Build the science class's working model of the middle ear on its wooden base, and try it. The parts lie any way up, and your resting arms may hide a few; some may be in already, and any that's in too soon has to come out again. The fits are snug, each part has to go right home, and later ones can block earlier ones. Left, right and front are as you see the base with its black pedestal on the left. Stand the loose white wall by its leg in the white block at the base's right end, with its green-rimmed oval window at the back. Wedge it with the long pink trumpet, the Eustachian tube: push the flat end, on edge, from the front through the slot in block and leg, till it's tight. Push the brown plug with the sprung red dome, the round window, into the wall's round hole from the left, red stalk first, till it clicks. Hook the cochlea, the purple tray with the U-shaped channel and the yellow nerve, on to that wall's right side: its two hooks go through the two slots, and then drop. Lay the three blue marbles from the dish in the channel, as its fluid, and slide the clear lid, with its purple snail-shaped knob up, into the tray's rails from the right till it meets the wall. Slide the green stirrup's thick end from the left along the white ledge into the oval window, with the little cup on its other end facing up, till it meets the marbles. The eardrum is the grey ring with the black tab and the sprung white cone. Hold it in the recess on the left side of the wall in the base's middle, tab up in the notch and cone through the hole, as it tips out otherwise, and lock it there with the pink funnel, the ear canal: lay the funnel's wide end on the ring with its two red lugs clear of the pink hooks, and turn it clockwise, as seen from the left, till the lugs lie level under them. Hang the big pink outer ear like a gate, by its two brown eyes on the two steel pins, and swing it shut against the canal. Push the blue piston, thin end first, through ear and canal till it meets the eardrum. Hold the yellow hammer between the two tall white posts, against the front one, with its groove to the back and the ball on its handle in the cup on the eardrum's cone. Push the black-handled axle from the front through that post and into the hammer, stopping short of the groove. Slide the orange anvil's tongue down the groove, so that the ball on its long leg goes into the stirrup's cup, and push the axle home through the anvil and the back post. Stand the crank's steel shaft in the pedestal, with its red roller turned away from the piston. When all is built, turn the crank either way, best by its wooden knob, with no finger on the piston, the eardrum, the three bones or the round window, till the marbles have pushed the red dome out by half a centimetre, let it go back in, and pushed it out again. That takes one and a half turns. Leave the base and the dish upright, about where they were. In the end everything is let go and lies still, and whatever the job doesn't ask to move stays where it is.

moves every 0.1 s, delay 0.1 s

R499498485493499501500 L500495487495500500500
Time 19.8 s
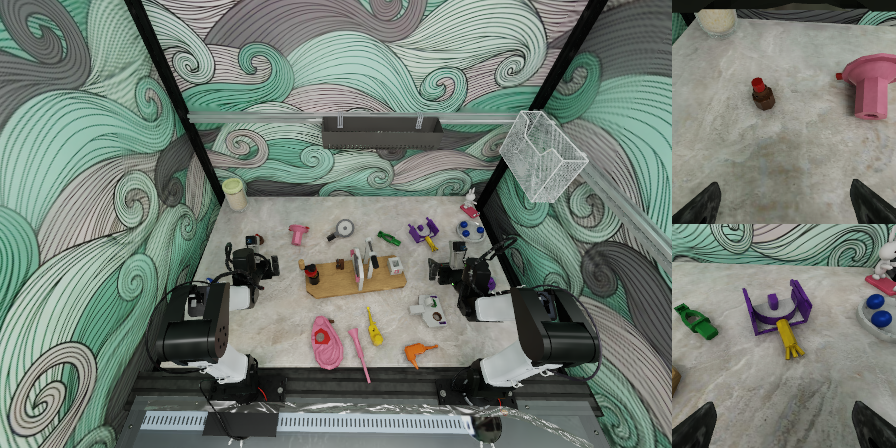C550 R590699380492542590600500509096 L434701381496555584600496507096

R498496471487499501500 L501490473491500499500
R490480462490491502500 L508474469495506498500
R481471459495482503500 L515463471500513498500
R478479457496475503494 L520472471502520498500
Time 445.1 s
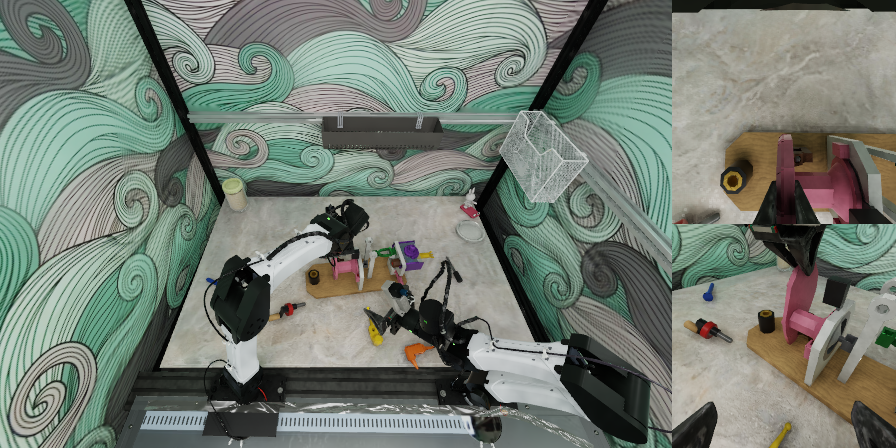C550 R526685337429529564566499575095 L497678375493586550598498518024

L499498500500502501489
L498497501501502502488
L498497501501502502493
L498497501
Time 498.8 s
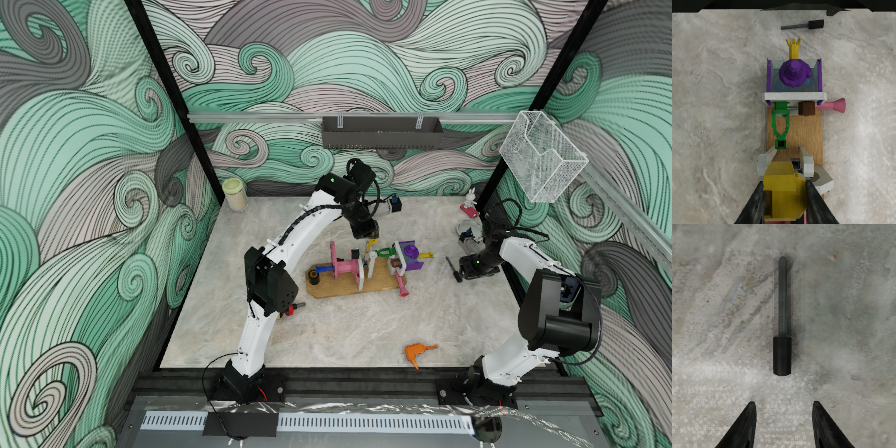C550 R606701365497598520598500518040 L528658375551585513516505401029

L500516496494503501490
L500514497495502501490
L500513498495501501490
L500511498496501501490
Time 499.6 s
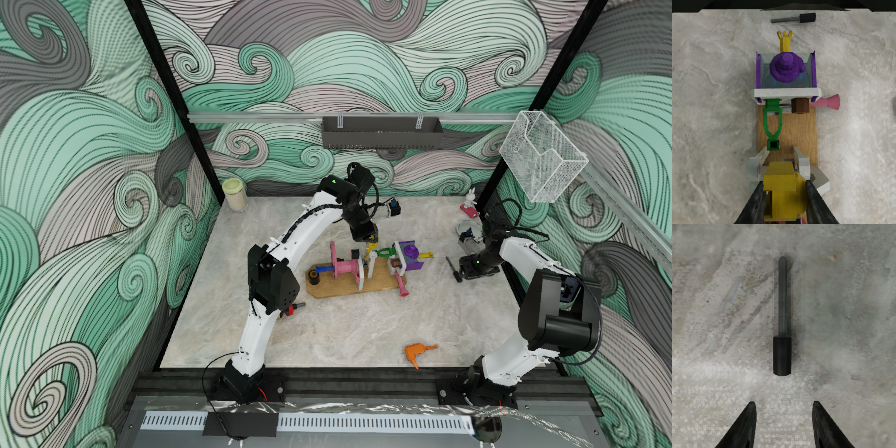C550 R606701365497598520598500518040 L528663374551586507514499401029

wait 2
R499508505
R498516508
R498517508
R497522505498500500500
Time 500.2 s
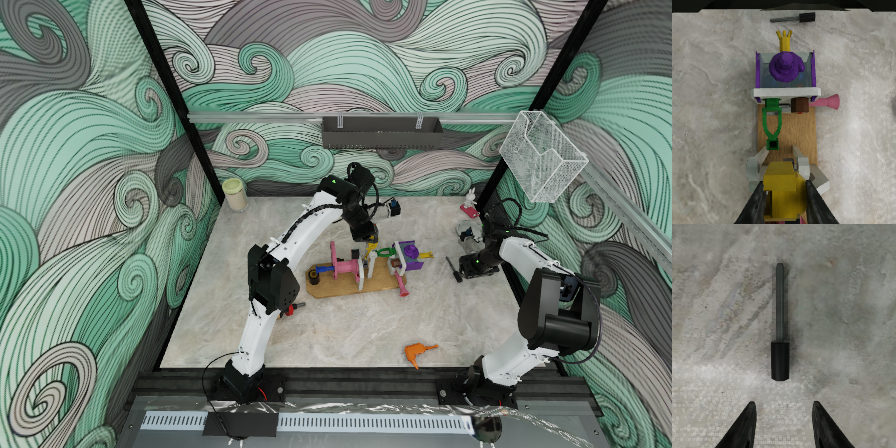C550 R607702367497598522599499517040 L527663374551586506514499401029

R496523502497500500500
R496523502497500500500
R498519501497500500500
R499517501
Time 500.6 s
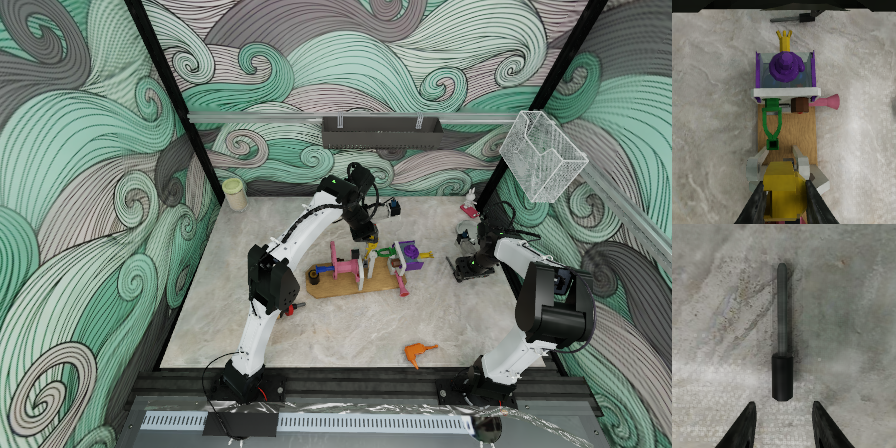C550 R606707368497598520599500517040 L527663374551586506514499401029

R499515501
R498516501
R498517500
R498517500497500500500
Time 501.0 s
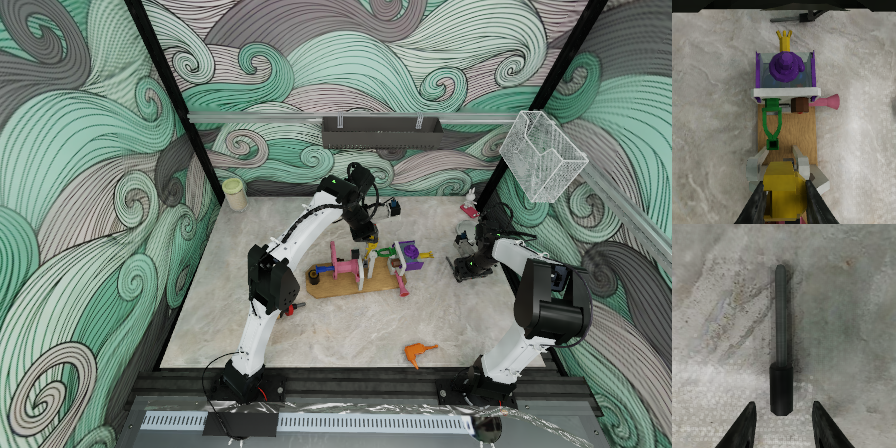C550 R606709369497598520599500516040 L527663374551586506514499401029

R498516500497500500500
R498513499
R498510499
R499507498
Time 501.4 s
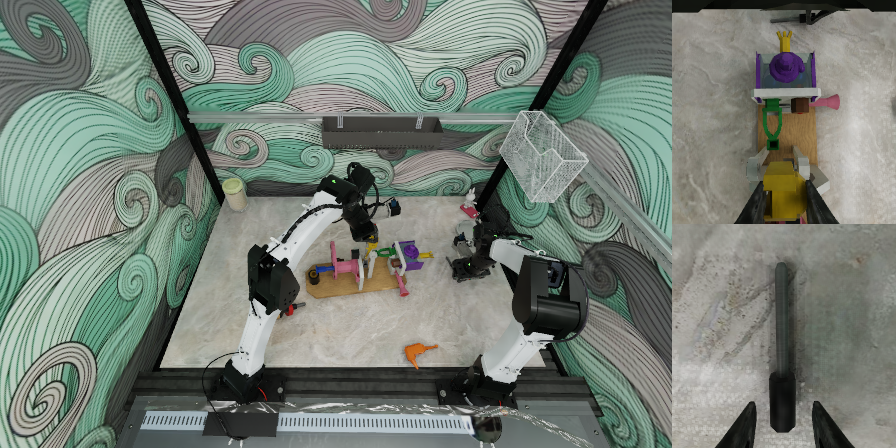C550 R606711369496598519599500516040 L528662374551586507514499401029

R499507498
R499507497
R499508497
R499507497
R499505497
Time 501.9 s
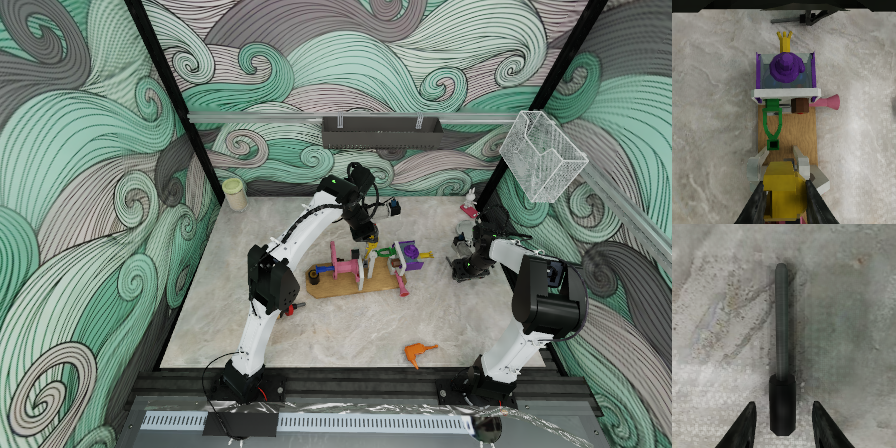C550 R606713369497598519599500516040 L528662374551586507514499401029

R499503498
hold
hold
hold
R500500500500500500460
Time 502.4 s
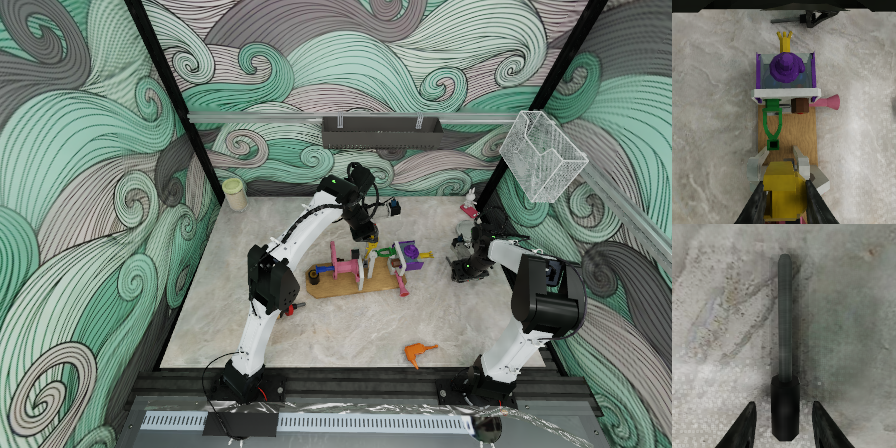C550 R605713369497598518599500516040 L528662374551586507514499401029

R500500500500500500460
R500500500500500500483
R500500500500500500483
R500500500500500500483
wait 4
R500491499
R500481498499500500490
R500473499
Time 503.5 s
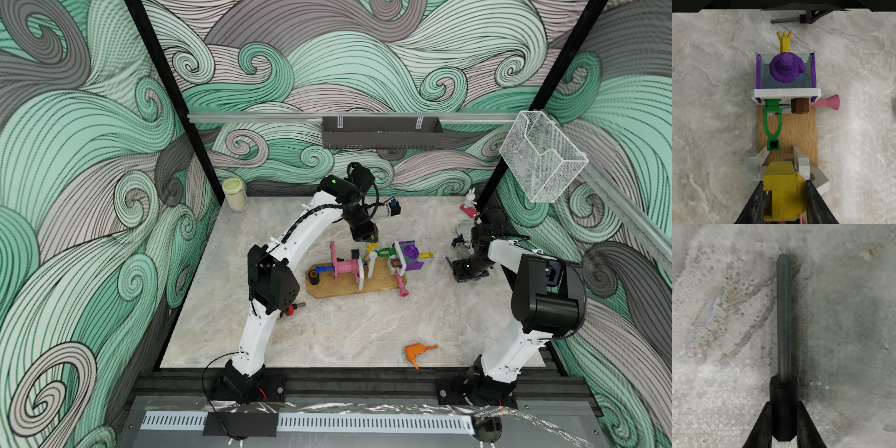C550 R605713369497598517599500516017 L528662374551586507514499401029

R500465501
R491456503503502503490 L501503499
R481451502504503507490 L503506498501500499490
R481456500504503507490 L503507498
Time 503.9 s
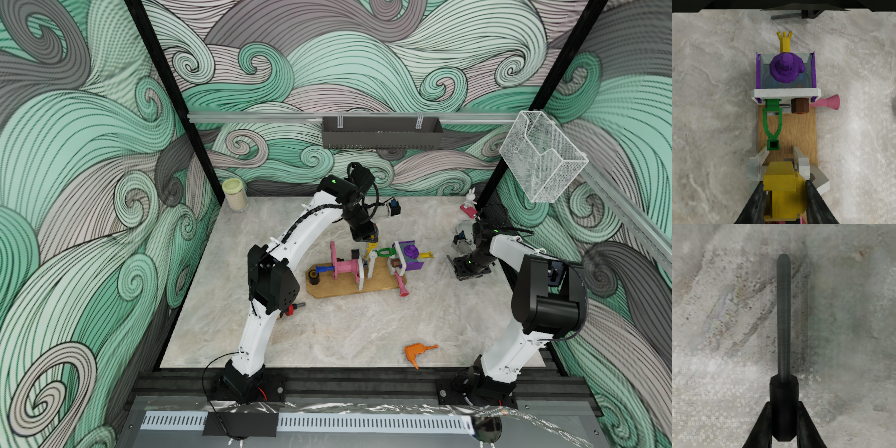C550 R604708368496599515599502515017 L528663374551586507514499401029

R476456500505504510490 L502507496
R473456500506504512490 L503499495503500499490
R468451500507504514490 L502497494503500499490
R475457503507503511490 L501496496503500499490
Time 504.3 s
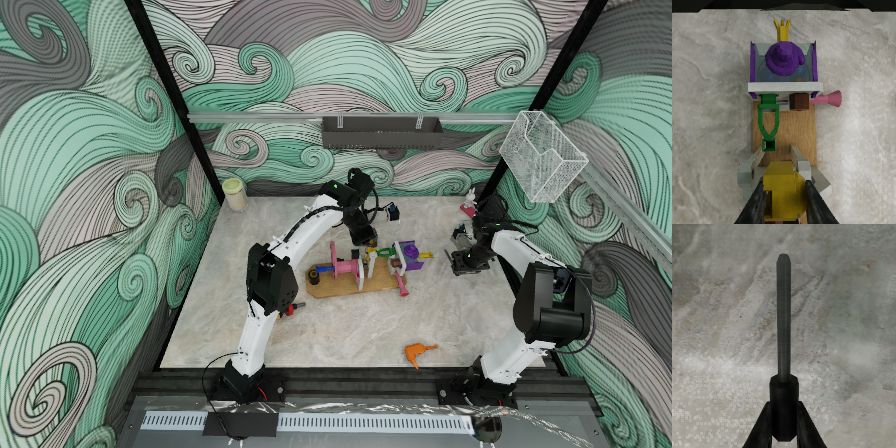C550 R598699368489598517599509512017 L527668373550586505514497401029

R473456502508503512490 L501496497503500499490
R470457499507503514490 L501496497
R464453497508503516490 L501496497
R472458499508502513490 L501496498
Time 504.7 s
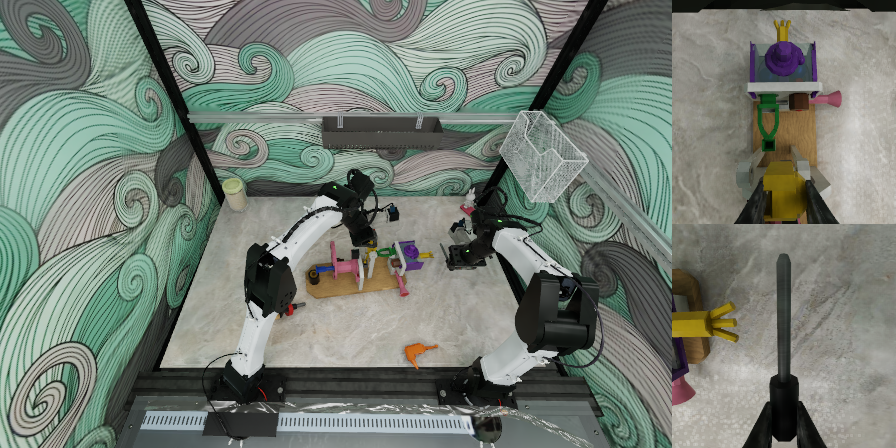C550 R590691367480596521598518510017 L527668373551586505514498401029

R470458496507502515490 L501496498
R467460493506502517490 L501496498
R463459489505501519490 L501496499
R458458486505500521490 L501496499
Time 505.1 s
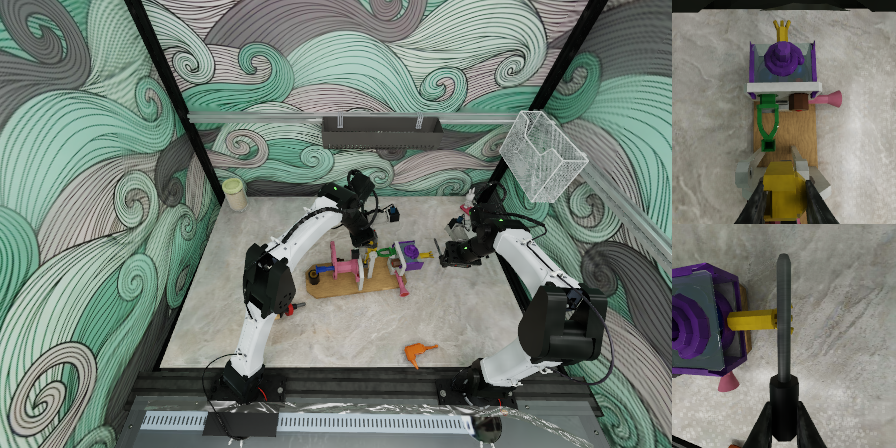C550 R580682366467591525594532508017 L527668373551586507514500401029

R457461482504500522490 L500497499
R462467482503500520490 L500498499
R461472480502500522490 L500499498
R459473482502499524490
